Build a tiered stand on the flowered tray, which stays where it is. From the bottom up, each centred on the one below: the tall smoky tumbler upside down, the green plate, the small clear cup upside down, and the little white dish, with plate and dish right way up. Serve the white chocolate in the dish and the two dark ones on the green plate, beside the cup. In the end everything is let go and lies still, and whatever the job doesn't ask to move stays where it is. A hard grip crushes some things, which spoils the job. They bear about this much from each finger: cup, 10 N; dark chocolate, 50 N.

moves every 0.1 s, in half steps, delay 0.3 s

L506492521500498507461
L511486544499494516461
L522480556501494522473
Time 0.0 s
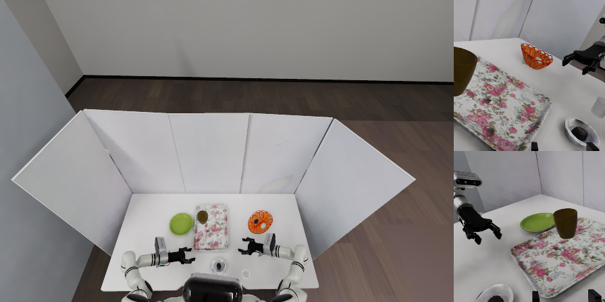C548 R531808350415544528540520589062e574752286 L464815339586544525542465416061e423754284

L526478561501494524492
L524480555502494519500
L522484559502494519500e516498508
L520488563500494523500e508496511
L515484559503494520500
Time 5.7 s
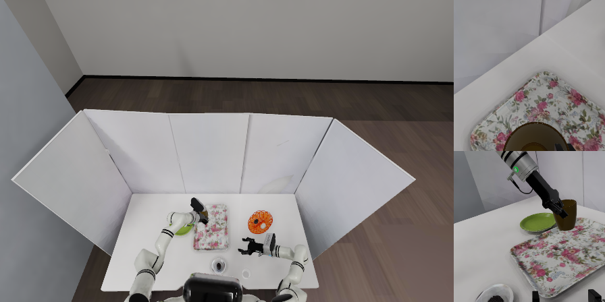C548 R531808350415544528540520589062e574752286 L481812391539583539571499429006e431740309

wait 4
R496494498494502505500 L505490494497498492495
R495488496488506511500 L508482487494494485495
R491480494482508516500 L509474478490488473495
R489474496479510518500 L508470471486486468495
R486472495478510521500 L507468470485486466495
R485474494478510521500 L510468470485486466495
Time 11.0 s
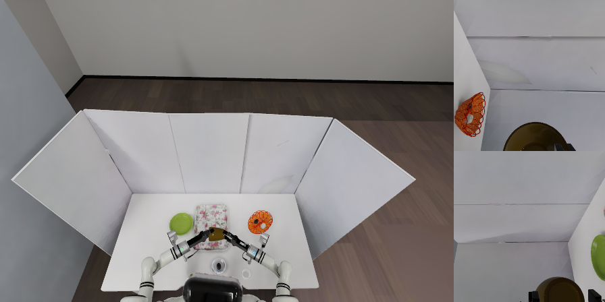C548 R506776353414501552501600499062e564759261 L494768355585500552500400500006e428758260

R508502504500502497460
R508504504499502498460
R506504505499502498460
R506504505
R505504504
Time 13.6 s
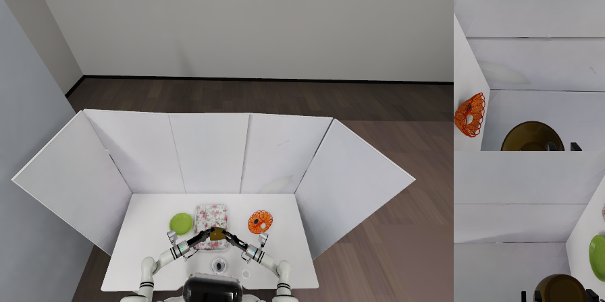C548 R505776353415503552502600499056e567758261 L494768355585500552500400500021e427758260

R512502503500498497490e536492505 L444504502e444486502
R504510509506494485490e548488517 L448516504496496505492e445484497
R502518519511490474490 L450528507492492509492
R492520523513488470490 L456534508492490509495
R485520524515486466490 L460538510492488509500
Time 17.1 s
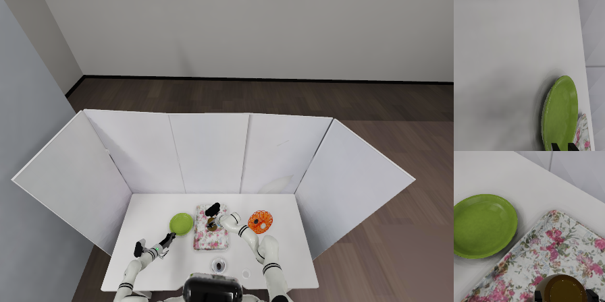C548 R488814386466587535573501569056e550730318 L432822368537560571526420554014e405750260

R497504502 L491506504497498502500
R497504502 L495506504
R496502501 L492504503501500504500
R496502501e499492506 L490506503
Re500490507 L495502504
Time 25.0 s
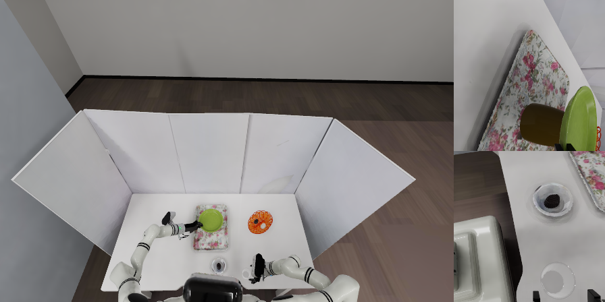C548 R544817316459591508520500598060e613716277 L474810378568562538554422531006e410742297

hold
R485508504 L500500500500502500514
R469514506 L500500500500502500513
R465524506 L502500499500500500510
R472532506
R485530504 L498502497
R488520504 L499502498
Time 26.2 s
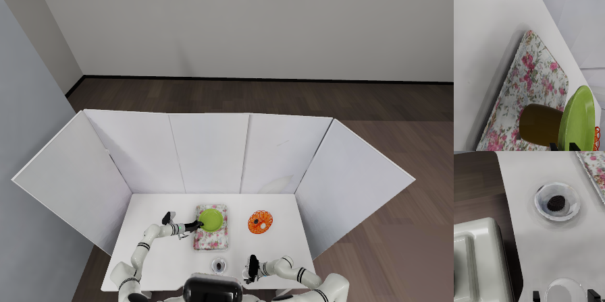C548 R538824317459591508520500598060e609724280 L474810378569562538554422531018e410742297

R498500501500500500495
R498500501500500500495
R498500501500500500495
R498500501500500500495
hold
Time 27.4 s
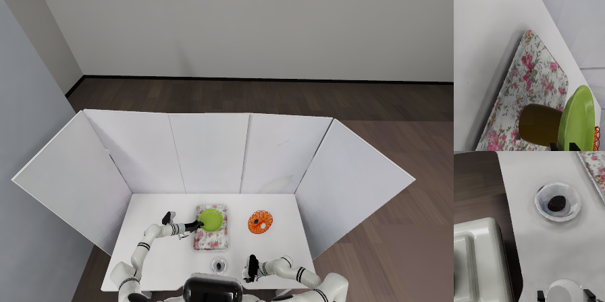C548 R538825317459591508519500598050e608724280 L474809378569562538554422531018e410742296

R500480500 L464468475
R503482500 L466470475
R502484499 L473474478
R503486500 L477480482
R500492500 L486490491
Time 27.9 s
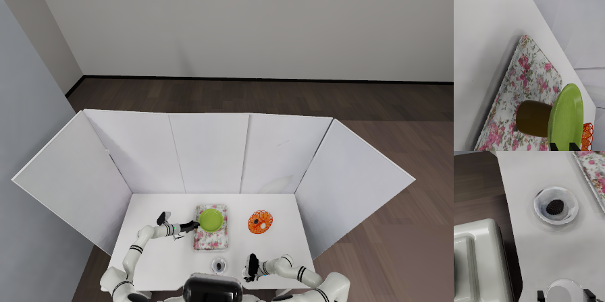C548 R538821317459591508520500598050e609723280 L469802375569562538554421530018e403741292

R500494500 L487490492
R500492500 L488488491
R501492502 L488488491
R502494499e501502492 L492490493
R500494497e501502492 L494492495
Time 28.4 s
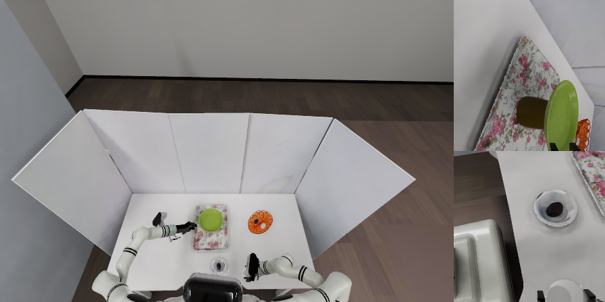C548 R538819317459591508520500598050e610721280 L465798371569562538554422530018e398739288

R499496496 L492492493
R498496497 L492492493
R499494498 L492490493
R502496499 L495494496
R502498499 L496498498
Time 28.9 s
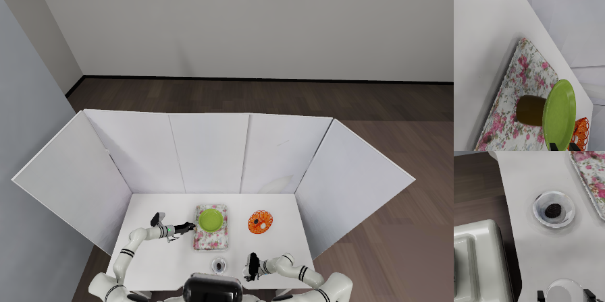C548 R538818317459591508520500598050e610721280 L463796370568562538554422530018e396738287

hold
hold
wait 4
R494492505495506506500 L504496495500500497536
R486486508490510513500 L506494488504500495536
R482480516484516519500 L512492479506502491524
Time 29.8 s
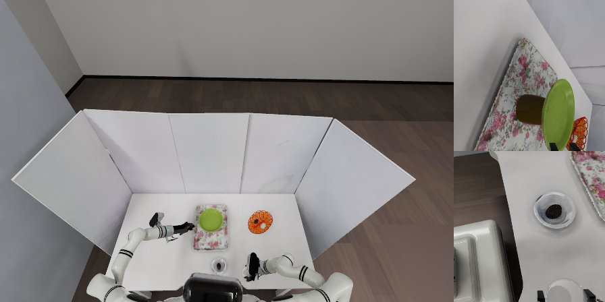C548 R538817317459591508519500598050e610721280 L463794369569562538554422531018e395738285

R476474518481520524500 L515490476504502489506
R474472522479524526500 L516488475503500488500
R473474518479522526500 L515488474505502486500
R469474516479522526500 L515490474505502486500
R470474513478522527500 L515488474505500486500
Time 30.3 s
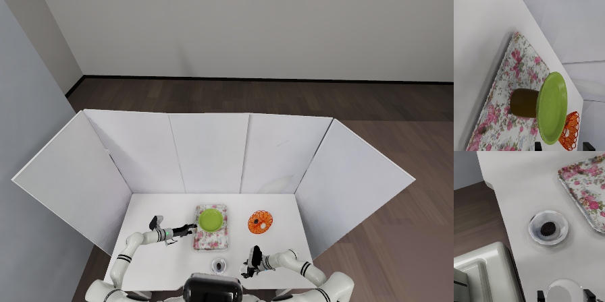C548 R534812320446584503530515594050e610721280 L464792365573556539550417527053e395740281

R468472514478520527500 L515488474505500486500
R469474516478522527500 L515488474505500486500
R469472516480522527500 L515488474505502486500
R471472514480522527500 L515488474505502486500
R470474513478520527500 L516488475503500488500
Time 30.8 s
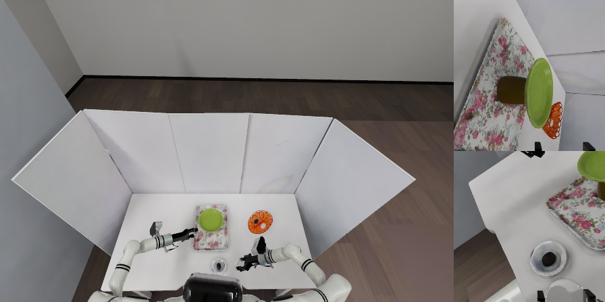C548 R527805325429570501541540582050e608726280 L467789359579546541541411522053e397744273

R469474516478520527500 L516488475503500488500
R468472517479520526500 L515486474506502488500
R469470518480522527500 L514488475506502488500
R470472517480522527500 L514488475505502486500
R472472516478522527500 L516486475505500486500
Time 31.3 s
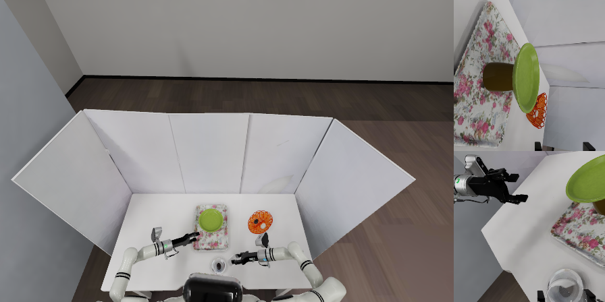C548 R520798329415553505543563564050e604732279 L471786353584535542532407516053e400747266

R469472516478520527500 L516486475505500486500
R470472517480520527500 L515486474505502486500
R470472517480522527500 L514488475505502486500
R473472518478522527500 L514488475505500486500
R474474519479522526500 L515486476505500486500
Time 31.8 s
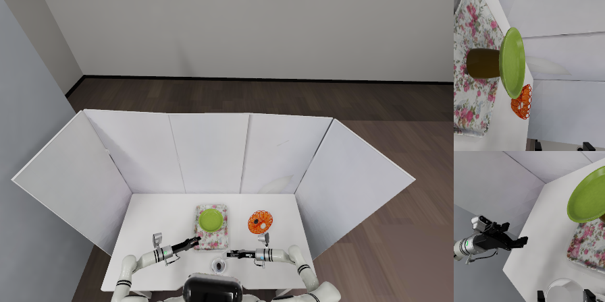C548 R513791334407534514536582543050e600738276 L474783346587524542522403510053e404750260

R473474520479522526500 L515486476505502486500
R472472519480522527500 L515486476505502486500
R473470518482520526500 L513488478504500489500
R483482510488512517500 L509492486502500493500
R487486510490510513500 L508492487502502493500
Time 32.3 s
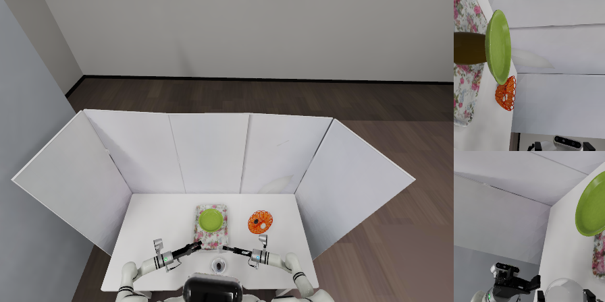C548 R507784339405516528522595521050e595744271 L477780340590512542511401505053e409752256

R486486511490512513500e478518477 L509492486502502493500
R484486509491512514500e476518478 L509492488502500493500
R486490505491508512500 L507494490502500493500
R492492506493506508500 L507496492
R494492505496506505500 L505496494
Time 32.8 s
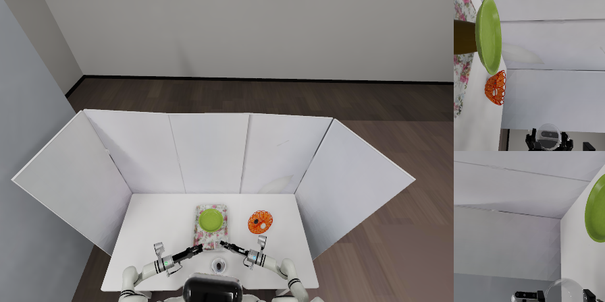C548 R503779342408506538510599508050e591748266 L479778336591505541505400502053e411753254

R491492504495506506500 L505496494500500497500
R491492504494506509500 L505496494502500496500
R492492506494506509500 L507496492e493496500
R494494505495504506500 L506496495500502497500e488496501
R497498502
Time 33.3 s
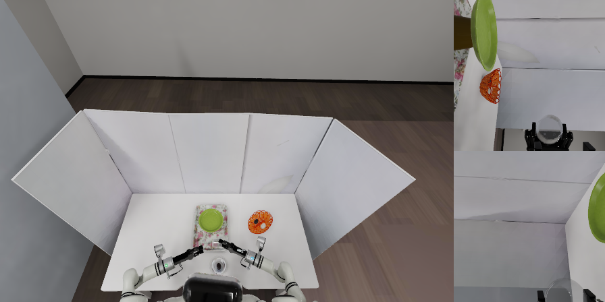C548 R501777343409502542504600503050e589749263 L480777334591502541502400501053e412753253

hold
hold
hold
L512500513
L523502528
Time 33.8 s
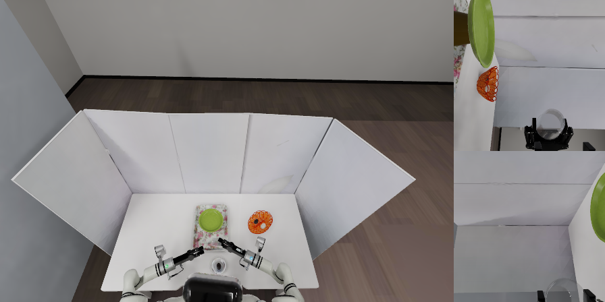C548 R500777344410500544500600500050e587750262 L481776333591500541500400500053e412753253

L533502538500500497500
L535502536
L531500532
L527500520
L526500511
L523500508e496498508
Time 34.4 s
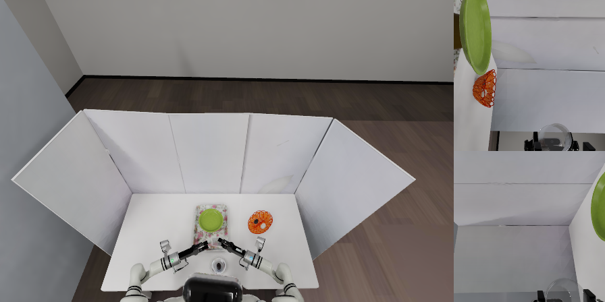C548 R500776344410500544500600500050e587750262 L486777340591499541499400500053e414754259

L519500506e492496509
L510500507
L509500506
L510500503
L513500500
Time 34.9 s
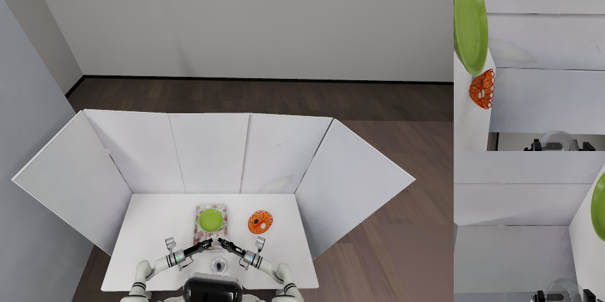C548 R500776344410500544500600500050e587750262 L492777343591499541499400500053e414755262

L514500502
L511500502e492496506
L507500500500500500495e489496506
L498500501500500500495
L498502501500500500495
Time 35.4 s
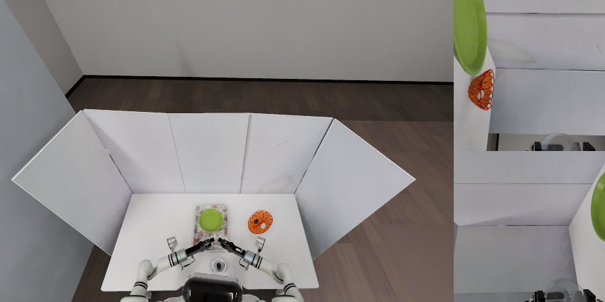C548 R500776344410500544500600500050e587750262 L494777344591499541499400500053e415755262

L500502500500500500495
L500500500500500500495
L500500500500500500495
hold
hold
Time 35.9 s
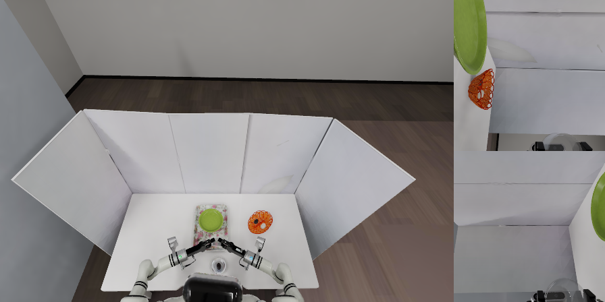C548 R500776344410500544500600500050e587750262 L495777344591499541499400500046e414754263

hold
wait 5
R500500500500500500512
R500500500500500500512
R500500500500500500509
hold
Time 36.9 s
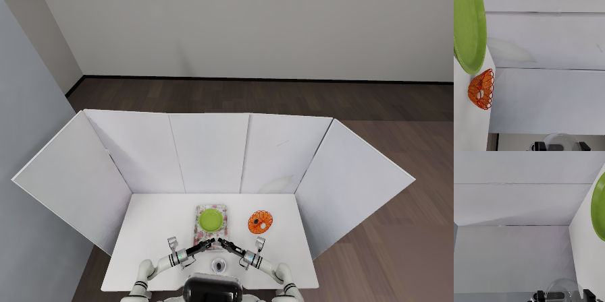C548 R500776344410500544500600500051e587750262 L495777344591499541499400500043e414754263

hold
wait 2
R516500501 L497500500
R530500500 L494500499
R550504503500500497500 L490500503
R558504501502500496500 L485500504502502503500
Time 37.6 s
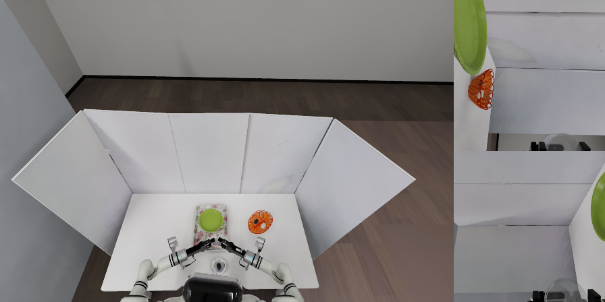C548 R500776344410500544500600500061e588750262 L495777344591499541499400500043e413754263

R554514512506496485495 L490504513508508514500
R543520520512492476495 L494508522512512523500
R538524527514490469495 L496510531517514530500
R536526528515490466495 L494510532517516532500
R538528531515490466495 L495510534518516534500
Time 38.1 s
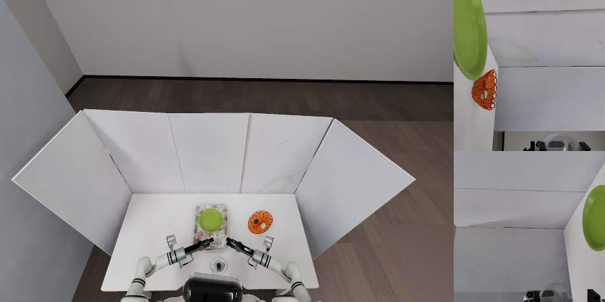C548 R512778345410504543506600503059e592747264 L492778345593503538505400497043e411753266

R538528531516490468495 L497512532520518533500
R538528531518490467495 L498512531518518534500
R536528531515490466495 L497512532518518534500
R537528532515490466495 L495510534520518533500
R538528531516490465495 L495512536518516534500
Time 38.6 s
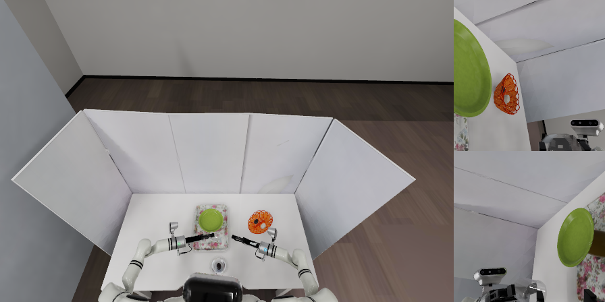C548 R521785352410524537532593517051e598740274 L492781353593525527530407480043e404746281

R540526533515490466495 L496512535518516534500
R540526533516490468500 L496510535520518533500
R538526534518490467500e502482526 L496510535520518533500
R538528531515490466500 L495510534518516534500
R537526532515490466500 L495510534518516534500
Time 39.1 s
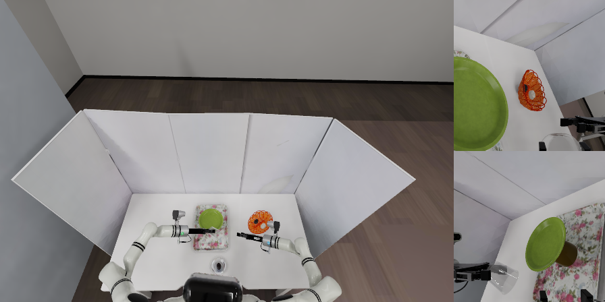C548 R530792359417544534554578532044e602734282 L491784361586548518551424460043e402737296

R538524534516490468500 L493508538520518533500
R540524533518490467500 L496508538520518533500
R541526534516490468500 L496508535520518533500
R538524534516490468500 L498508534518518531500
R539524536515492466500 L496508535517516532500
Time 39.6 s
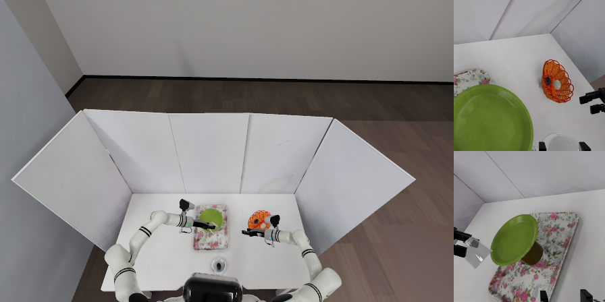C548 R539799367429561535570555546043e602729288 L490787369571568516562448441043e406726309

R538522534516490465500 L498508534518516534500
R536520535518490467500 L500506533520518533500
R538520534516490468500 L500508533518518531500
R538522534516490468500 L500508533517518532500
R538520537516490468500 L501520532512514523500
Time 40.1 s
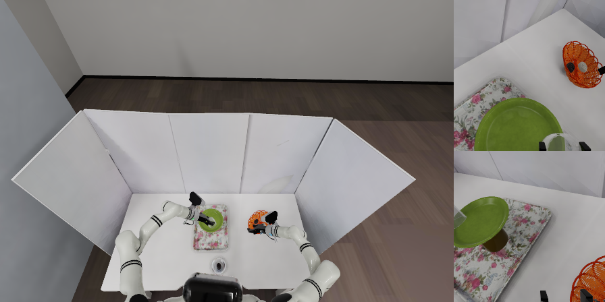C548 R548807374446575539577526558043e602725294 L488790378551584519563478426043e415717319

R534518532516490471500 L505530526508510514500
R521508524511494482500e493504508 L500528513503504508500
R517508520508494484500 L506520505
R515512516508494484500 L502520506
R516512515508494484500 L500522503
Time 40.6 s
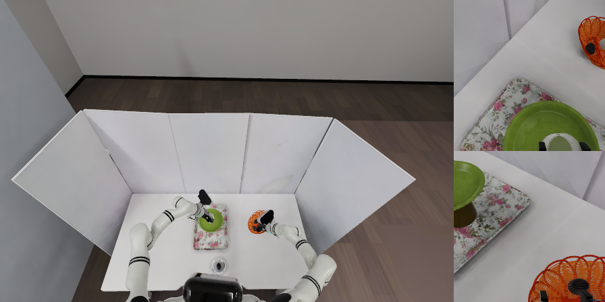C548 R557812382463581545576498565043e601723297 L487795385536590523557499418043e426713324

R513506518508496487500 L504516502
R507504512504498492500 L503512500
R507502510504496492500 L503508500
R509504508504496492500 L503506500
R507504510504498492500 L503506500
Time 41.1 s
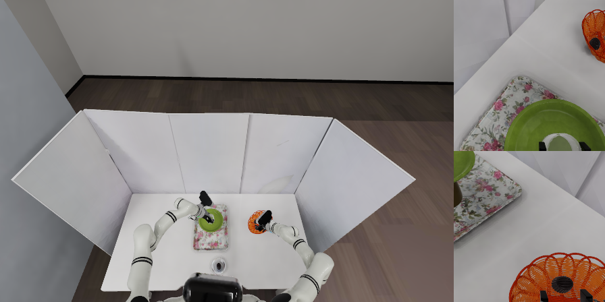C548 R561815385471583548572486568043e599724299 L487800387535591524556500417043e429715324

R507504510505498494500 L504506499
R506502511505496494500 L502506499
R506502508504498495500 L502504499
R505502504
R500498503
